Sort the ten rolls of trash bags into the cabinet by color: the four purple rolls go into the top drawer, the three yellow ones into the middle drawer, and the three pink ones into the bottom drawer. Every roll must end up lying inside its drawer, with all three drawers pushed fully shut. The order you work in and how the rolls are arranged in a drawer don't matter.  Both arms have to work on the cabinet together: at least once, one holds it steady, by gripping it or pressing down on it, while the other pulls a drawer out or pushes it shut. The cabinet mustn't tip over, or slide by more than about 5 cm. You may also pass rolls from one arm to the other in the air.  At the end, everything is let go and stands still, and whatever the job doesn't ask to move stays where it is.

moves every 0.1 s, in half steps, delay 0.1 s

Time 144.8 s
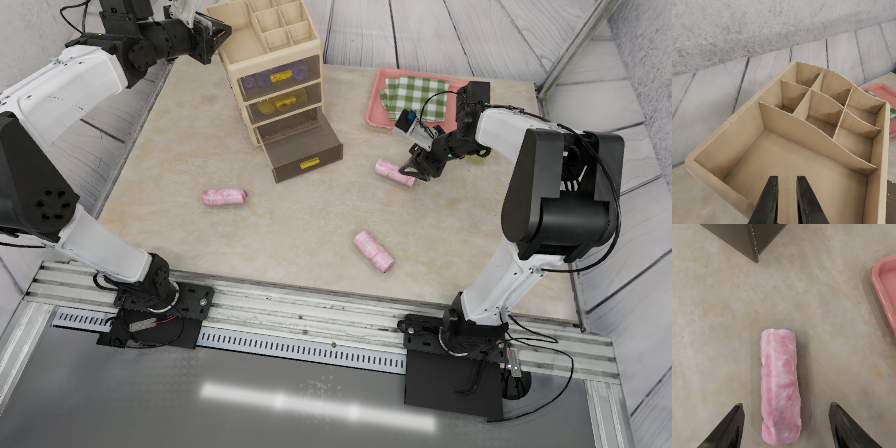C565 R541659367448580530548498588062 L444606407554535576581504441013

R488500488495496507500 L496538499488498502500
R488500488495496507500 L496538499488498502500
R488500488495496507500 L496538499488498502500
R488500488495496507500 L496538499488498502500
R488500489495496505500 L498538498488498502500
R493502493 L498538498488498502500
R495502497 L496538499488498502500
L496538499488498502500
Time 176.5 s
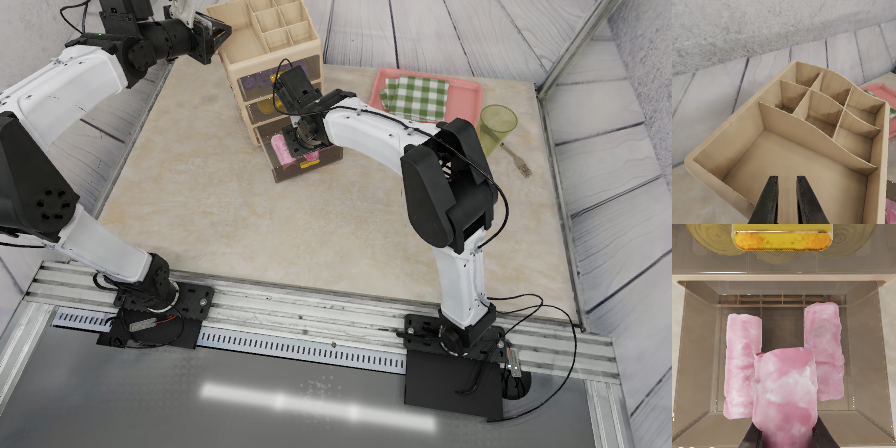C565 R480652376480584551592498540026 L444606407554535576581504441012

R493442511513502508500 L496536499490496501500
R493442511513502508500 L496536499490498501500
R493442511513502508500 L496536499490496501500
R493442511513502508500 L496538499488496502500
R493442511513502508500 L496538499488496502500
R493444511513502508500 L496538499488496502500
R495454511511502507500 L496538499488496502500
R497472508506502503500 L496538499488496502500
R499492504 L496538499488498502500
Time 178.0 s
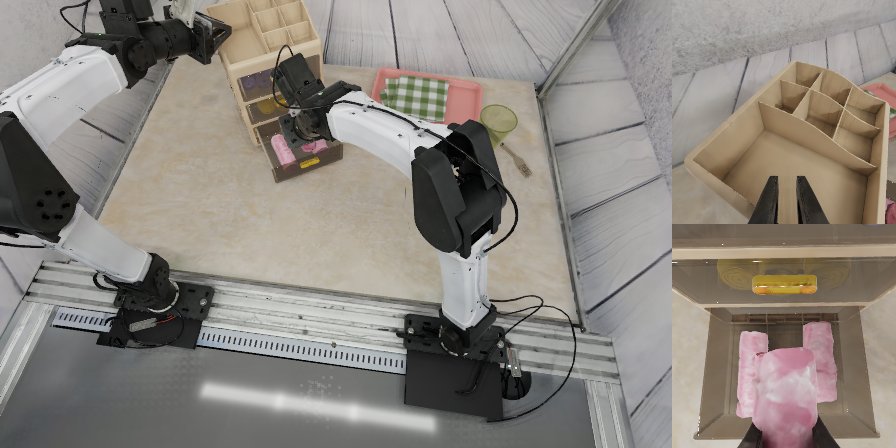C565 R479644377477580556592499539026 L444606407554535576581504441012

R504508499 L496538499488496502500
R504508499 L496538499488496502500
R504508499 L496536499488496502500
R504508499 L496536499488498502500
R504508499 L496536499490496501500
R504508499 L496536499490496501500
R504508497 L496536499490498501500
R502508498 L496538499488496502500
R496512517 L496538499488496502500
R493514535 L496538499488498502500
R482536557502500502500 L496538499488496502500
R475568564500498500500 L496538499488496502500
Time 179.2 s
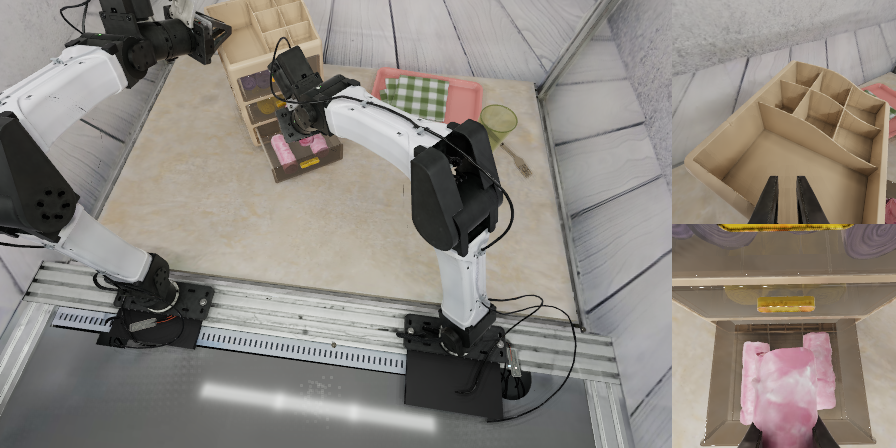C565 R476640381475577558592500539026 L444606407554535576581504441012

R491618540493498495500 L496536499488496502500
R502644518489498493500 L496536499488496502500
R506626501491496495500 L496536499490498501500
R506604499494496499500 L496536499490498501500
R501578504 L496536499490496501500
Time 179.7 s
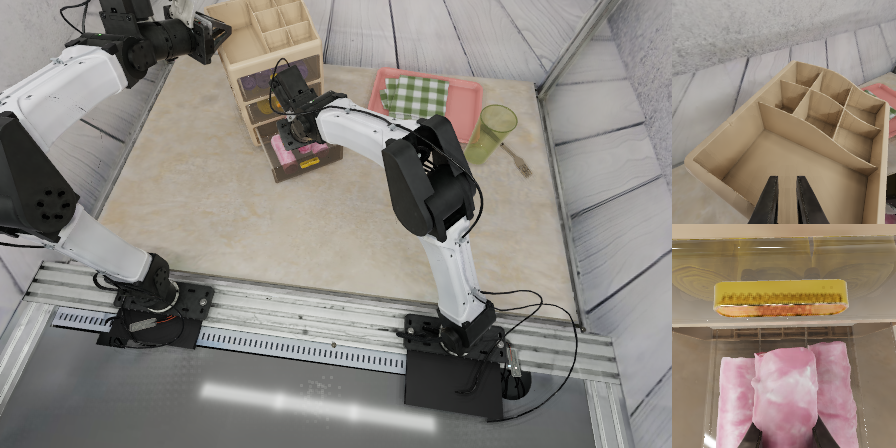C565 R476659385478580555592499538026 L444606407554535576581504441012

R501564506 L496538499488496502500
R503552504498496500514 L496538499488496502500
R504548499496496499513 L496538499488496502500
R506546497494496497514 L496538499488496502500
R510548497491496495506 L496538499488498502500
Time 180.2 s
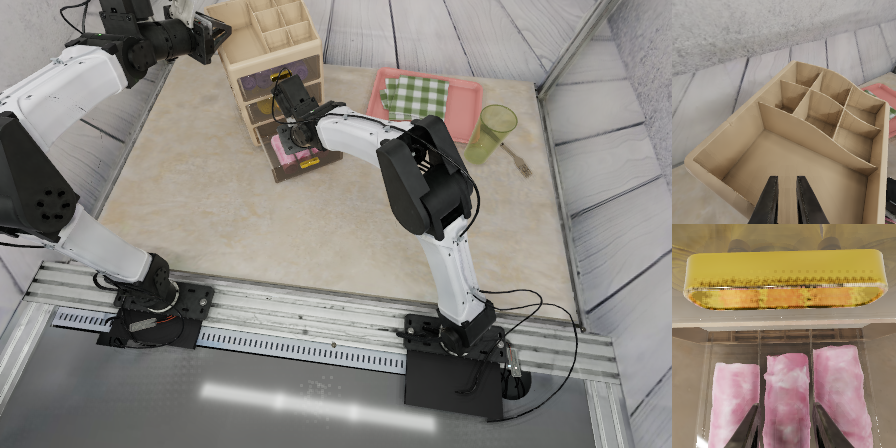C565 R474660386476578558592500538041 L444606407554535576581504441012

R507514495494498497500 L496538499488498502500
R507480493496498499500 L496536499490496501500
R517458465494498497500 L496536499490496501500
R528438438491498495500 L496536499488496502500
R535422420502500500500 L496538499488498502500
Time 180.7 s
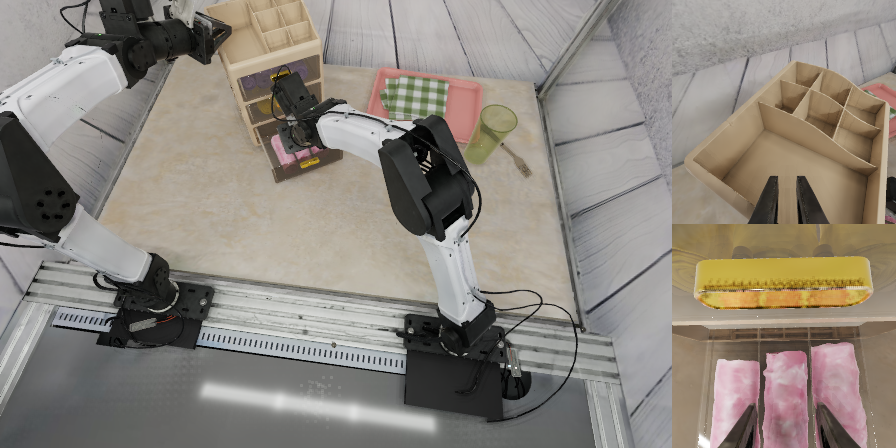C565 R476655384477579557592499539043 L444606407554535576581504441012

R538426414510502503500 L496538499488498502500
R538470410523502509512 L496536499490496501500
R537504420534502513512 L496536499490496501500
R535534434541500517515 L496536499488498502500
R524532454549500519509 L496538499488498502500
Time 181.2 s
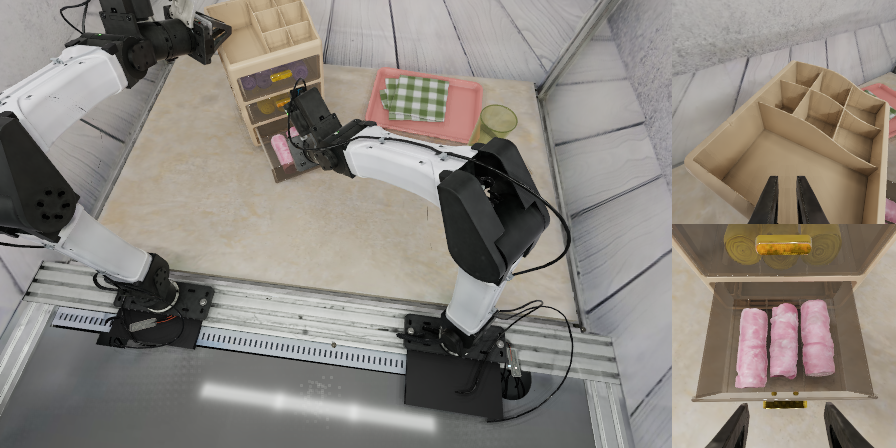C565 R485649364474571565592498539059 L444606407554535576581504441012

R511530478554500525513 L496538499488496502500
R503528490554500525508 L496536499490496501500
R497526505552500525505 L496536499490498501500
R493530511550502523500 L496536499488498502500
R494532513539500519500 L496538499488496502500
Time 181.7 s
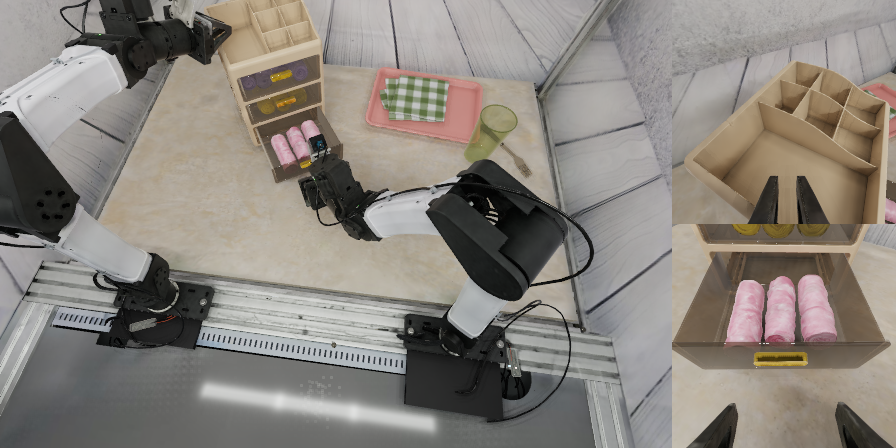C565 R488661358467549581592498539072 L444606407554535576581504441012

R495524511530500514500 L496538499488496502500
R492494513522500513500 L496536499490496501500
R491482511516498512500 L496536499490496501500
R497490505509498505500 L496536499488496502500
L496538499488496502500
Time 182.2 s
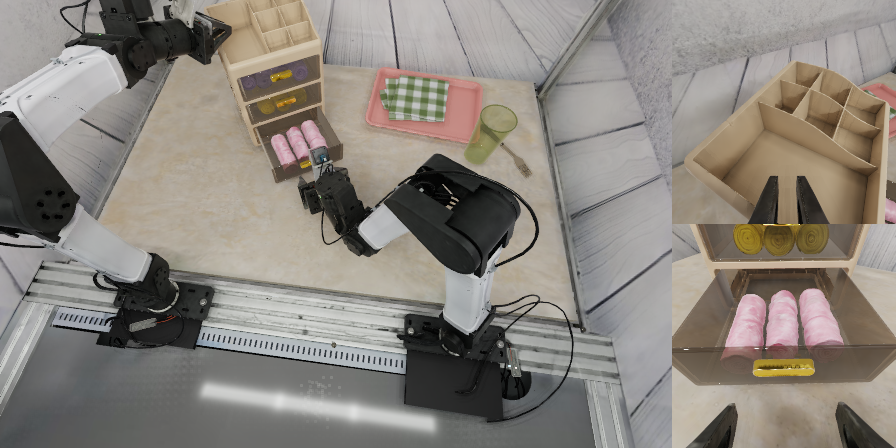C565 R486662360464536586592500538072 L444606407554535576581504441012

R502510498 L496538499488496502500
R504512497 L496536499488496502500
R504512497 L496536499488498502500
R504514497 L496536499490496501500
R503516495 L496536499490496501500
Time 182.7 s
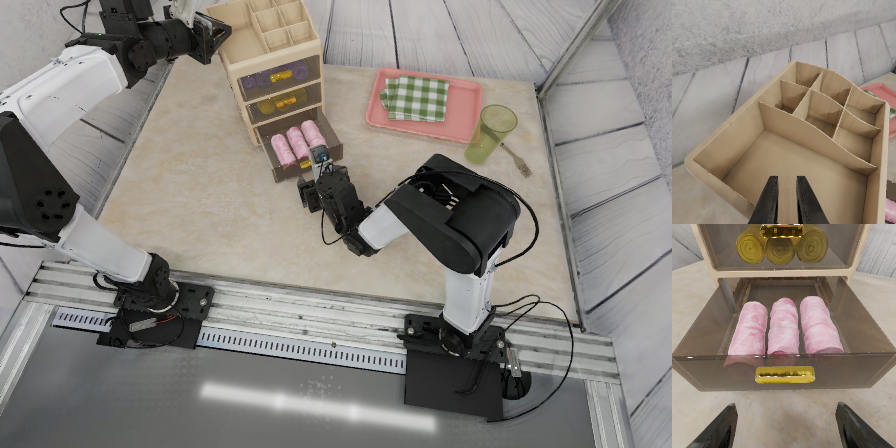C565 R486661361464535586592500538072 L444606407554535576581504441012

R503518495 L496536499490496501500
R503518495 L496538499488496502500
R506518497 L496538499488496502500
R506518497 L496538499488496502500
R505518495 L496538499488496502500
R503518495 L496538499488496502500
R503518495 L496538499488496502500
R503518495 L496536499488496502500
R503518495 L496536499488496502500
R505518495 L496536499490496501500
R505518495 L496536499490498501500
R503516495 L496536499490496501500
R503512495 L496538499488496502500
R503512494 L496538499488496502500
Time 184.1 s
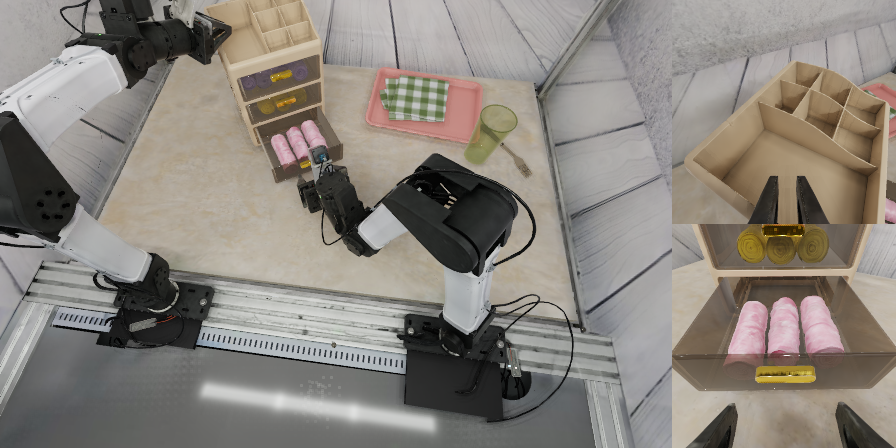C565 R486661361464535587592499539072 L444606407554535576581504441012

R503512494 L496538499488496502500
R503512494 L496538499488496502500
R503512494 L496538499488496502500
R503512494 L496536499488496502500
R496508517498500500500 L496536499488498502500
R489506538 L496536499490496501500
R476504560 L496536499490496501500
R472500573 L496536499490498501500
R467506581497498496500 L496538499488496502500
R462510588497496494500 L496538499488496502500
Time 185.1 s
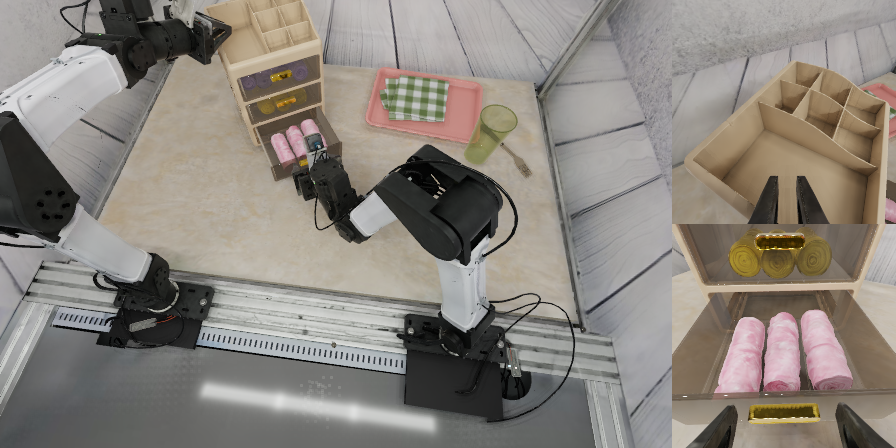C565 R482661372464533587593500538072 L444606407554535576581504441012

R459512595495496495500 L496538499488496502500
R461512596495496495500 L496538499488498502500
R464514588493496495500 L496538499488496502500
R469514581493496495500 L496536499488496502500
R476516560493498495500 L496536499490496501500
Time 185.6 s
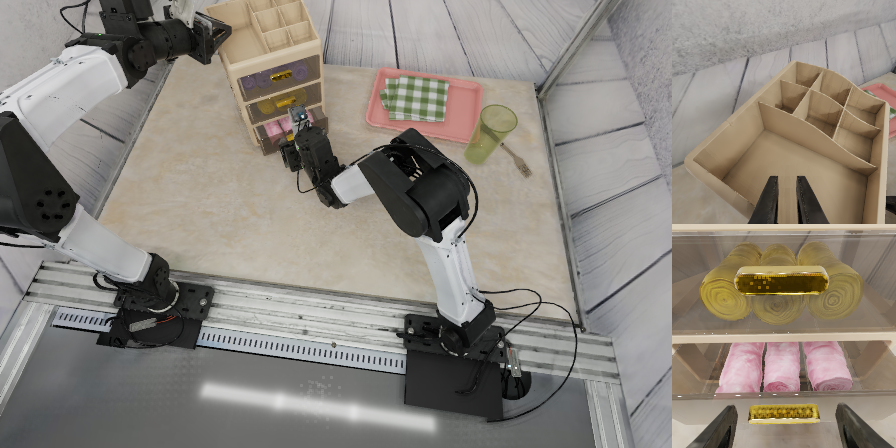C565 R473660391464532587592500538072 L444606407554535576581504441012

R484518545493498495500 L496536499490496501500
R488518532493498495500 L496536499488498502500
R492518529493498495500 L496538499488496502500
R494518527494498497500 L496538499488496502500
R493518525494498497500 L496536499490498501500
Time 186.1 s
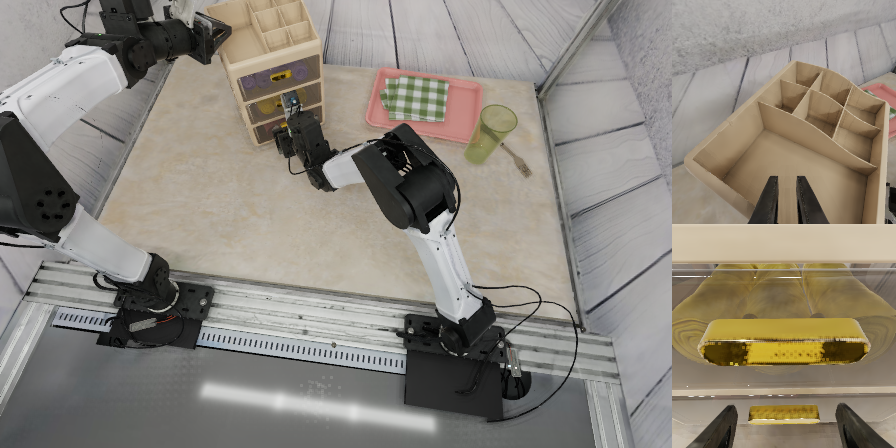C565 R469660398464534587592499539072 L444606407554535576581504441012

R497518521 L498536498490498501500
R500518516 L497534496490498501500
R510522503 L499534496490498501500
R515526494 L499534496490498501500
R518520485 L499534496490498501500
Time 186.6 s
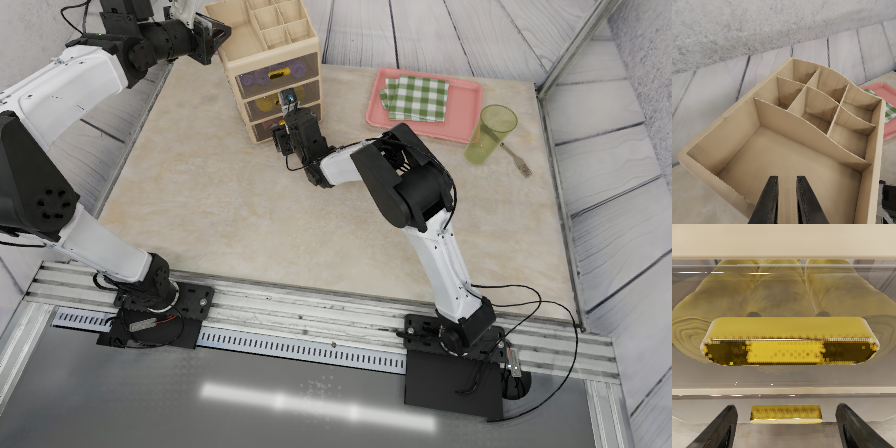C565 R469661399464534587592499539072 L444606407554536576581504441012

R519514477498500498500 L499534496490498501500
R517498465 L497514494490498501500
R516472455503502504500 L497494494490498501500
R522424442505502503500 L492458487490498501500
R525378434505502505500 L487426482494498501500
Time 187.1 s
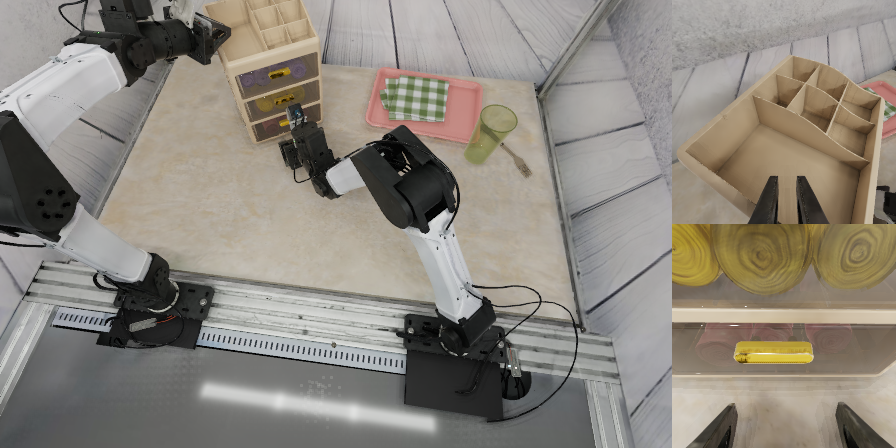C565 R474668391466541585592496539072 L443606406553540574581501441012

R525342432507502507500 L467418454500498500522
R529338433505504507500 L452416430510500499522
R530374441501504504500 L445424413516502498528
R533416445494504499500 L452420404522506497517
R528464456489504495500 L473424425524510497515
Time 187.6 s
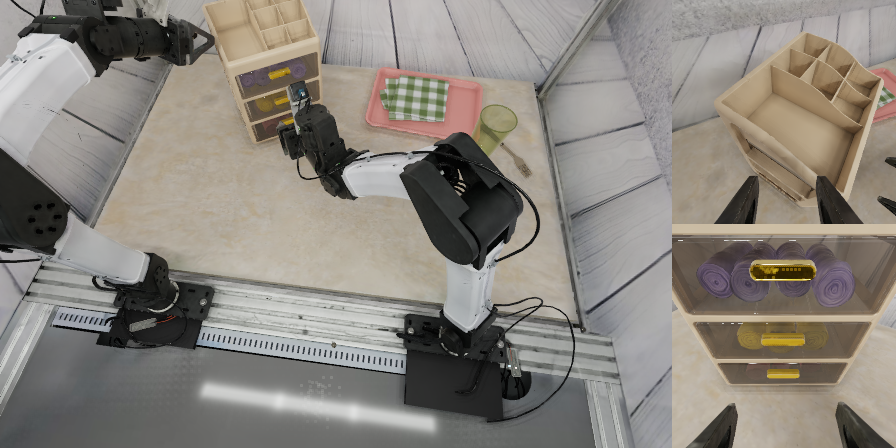C565 R477638381463532587592499539072 L433603397548548573584497446045

R523488462489504493500 L489434447524512497507
R513502476491502495500 L504444471522512497500
R504502485494498499500 L510448482522510499500
R503498492 L512444488524508499500
R503496492 L511440492526508498500
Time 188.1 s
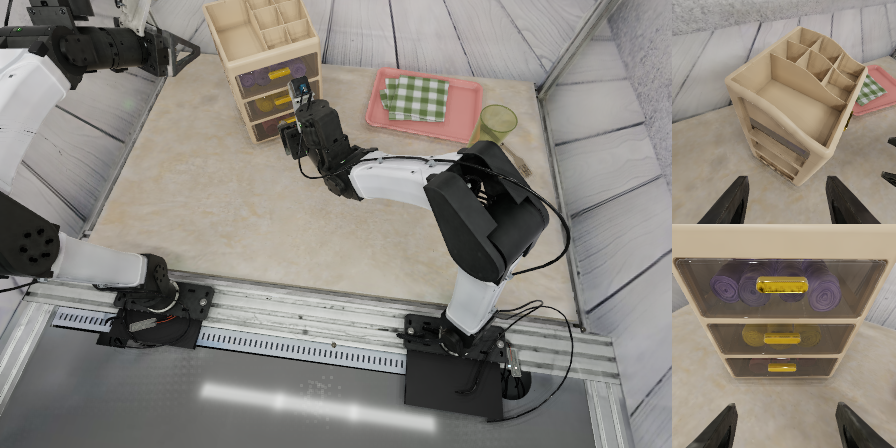C565 R479635378464535587592498539072 L429602389550548572584495445056

R503496492 L511438492526508498500
R503496492 L511434492526508498500
R503496492 L511434494526506498500
R503496492 L509434495526506498500
R503494492 L509432495528506498500
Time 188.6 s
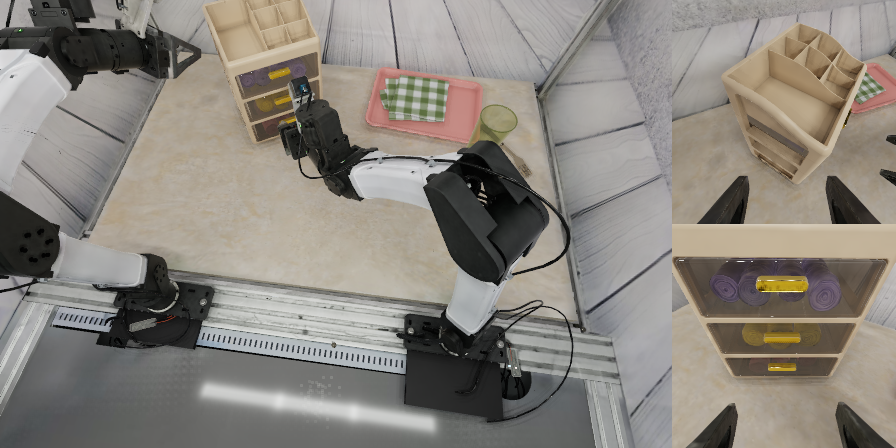C565 R479635378465536586592498539072 L429603389550549571583495445056

R503494494 L509432495528506498500
R503494495 L510432497528506498500
R502496498 L510432497528506498500
L509432495528506498500
R502496498 L510432497528506498500
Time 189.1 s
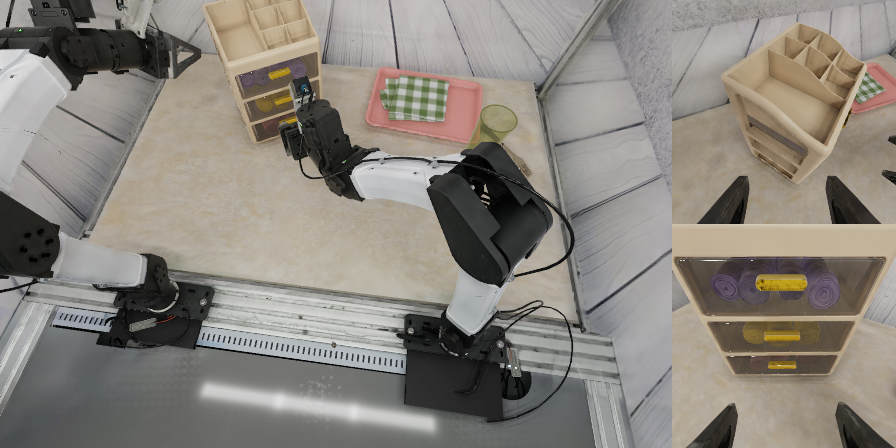C565 R479635377464536586592499539072 L429603389550549571583495445056

R500496498 L510432497528506498500
R500496498 L510432497528506498500
R500496498 L509432495528506498500
R502496498 L509432495528506498500
R502496500 L508436497526506498500
R502496498 L508444501524504499500
R502496498 L506448503522504499500
